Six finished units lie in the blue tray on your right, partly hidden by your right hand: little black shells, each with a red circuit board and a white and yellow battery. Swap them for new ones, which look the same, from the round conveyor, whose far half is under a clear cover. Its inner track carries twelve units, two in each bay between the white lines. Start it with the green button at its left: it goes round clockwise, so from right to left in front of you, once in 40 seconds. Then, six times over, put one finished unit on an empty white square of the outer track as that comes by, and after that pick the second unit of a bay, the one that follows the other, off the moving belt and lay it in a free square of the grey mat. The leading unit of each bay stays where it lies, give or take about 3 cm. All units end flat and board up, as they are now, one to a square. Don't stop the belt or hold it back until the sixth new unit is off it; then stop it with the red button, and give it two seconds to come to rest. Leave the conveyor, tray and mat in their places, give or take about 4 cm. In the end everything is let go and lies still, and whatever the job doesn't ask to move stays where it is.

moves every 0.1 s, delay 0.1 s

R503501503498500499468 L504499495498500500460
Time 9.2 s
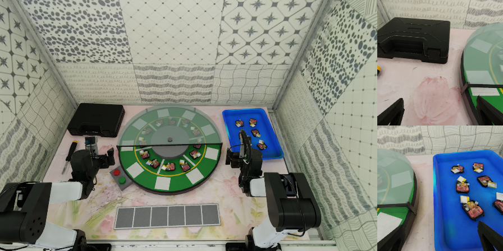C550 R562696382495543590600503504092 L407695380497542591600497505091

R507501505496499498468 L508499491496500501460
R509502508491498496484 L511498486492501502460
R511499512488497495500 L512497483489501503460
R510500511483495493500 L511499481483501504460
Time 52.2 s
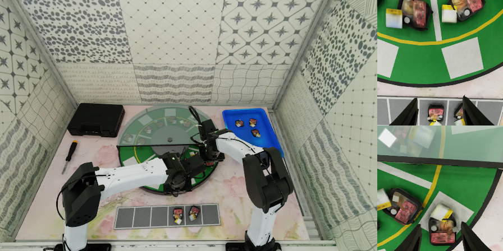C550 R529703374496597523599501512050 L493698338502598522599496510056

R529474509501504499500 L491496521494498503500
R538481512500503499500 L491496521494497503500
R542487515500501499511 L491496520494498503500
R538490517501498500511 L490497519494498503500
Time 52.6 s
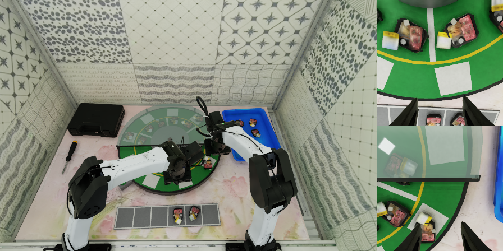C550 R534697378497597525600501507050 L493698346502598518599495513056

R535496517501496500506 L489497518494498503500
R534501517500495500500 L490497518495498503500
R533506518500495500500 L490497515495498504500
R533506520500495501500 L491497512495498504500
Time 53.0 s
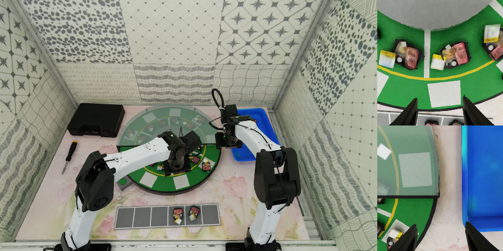C550 R549694386498596527600500507061 L492697355502599514598495518056

R532506521502494501500 L490498509495499504500
R532505523503494502500 L490498506495499504500
R532506523503494502500 L490498504495499504500
R532505525503494502500 L491498504496499503500
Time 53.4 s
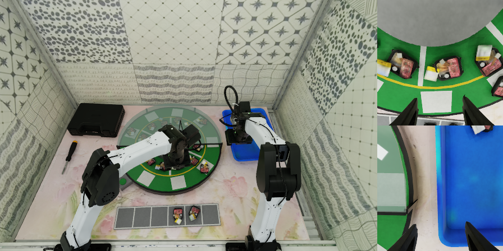C550 R561696393497596528600500509061 L492697359502599511598496520056

R531506525503494501500 L491498504496499503500
R531506524503494501500 L490498504497499503500
R531506523503494501500 L491498505497499503500
R532506523503495502500 L491499504498500504500
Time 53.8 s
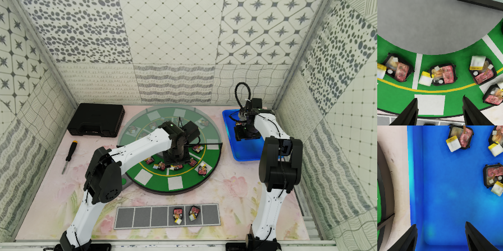C550 R572698401496595530599500513061 L492697362502600509598496521056

R532507522502496502500 L492499502498500504500
R532507521501496502500 L492499499498500504500
R519506511500497502500 L492498498498500504500
R516507508499497503500 L492498498498500503500
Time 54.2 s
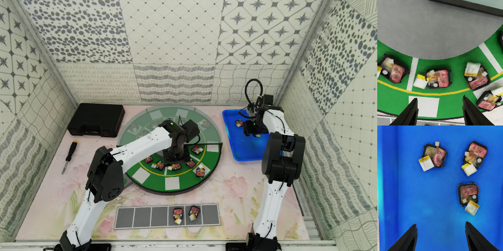C550 R584699410496594534599499515061 L491697363501600509598497521056

R514507506498497503500 L492498498499500503500
R517506510499497503500 L492498498499500503500
R513508503498499502500 L493498498
R510509499497499503500 L495498499
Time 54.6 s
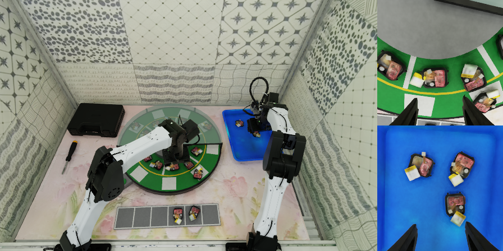C550 R589700415495593536599499517061 L491697363500600508598498521056

R507508500497499503500 L497498500
R508507503498499503500 L498498501
R508508501498499503500 L499498502
R508508498497500503500 L500498502
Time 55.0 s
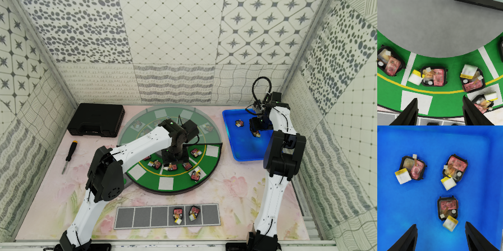C550 R592701417495593535598499517061 L489697362498600507598500521056

R507507499498500503500 L500498502
R506507500498500503500 L501498501
R506507499498500503500
R504507498498500503500
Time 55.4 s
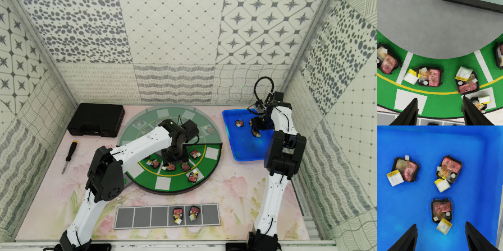C550 R595702418495594535598499517061 L489697362498600507598500521056

R501506496498500503500
R500505495498500503500
R499505496498500502500
R499505496498500502500
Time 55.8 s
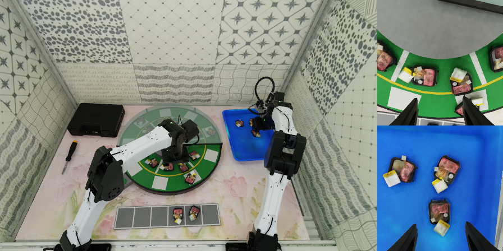C550 R596702418495594535599499517061 L489697363498600507598500521056

R500504496498500502500
R499504497
R500504497
R500502499
